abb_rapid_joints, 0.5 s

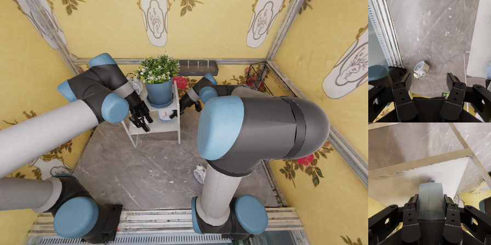R joints -182 -78 106 -104 -45 -272, 495 -8 215, -16 71 -69, -97 0 23, 37. L joints -216 -105 113 -102 -118 -129, 326 85 326, -24 -42 -88, 97 -2 -25, 59. Camera -65 -63 799, 65 -2 -76, -2 -100 1
T_ROB_R: MoveAbsJ [-181.5,-77.7,106.1,-103.7,-45.2,-272.2], vmax, fine, tool0;
T_ROB_R: g_MoveTo 36.9;
T_ROB_L: MoveAbsJ [-216.3,-105.0,113.0,-101.6,-118.4,-129.4], vmax, fine, tool0;
T_ROB_L: g_MoveTo 58.5;

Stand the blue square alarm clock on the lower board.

T_ROB_R: MoveAbsJ [-181.6,-77.7,106.5,-104.1,-45.2,-272.2], vmax, fine, tool0;
T_ROB_R: g_MoveTo 51.9;
T_ROB_L: g_MoveTo 58.7;
